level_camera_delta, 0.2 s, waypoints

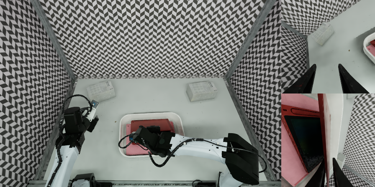R 42 764 370, -5 66 75, -5 -75 66, 16. L -267 697 424, 1 58 81, 86 40 -31, 53. Camera 882, -2 78 63, 100 2 0

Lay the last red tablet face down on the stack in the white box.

R498513507489500499538 L500500500500500500501
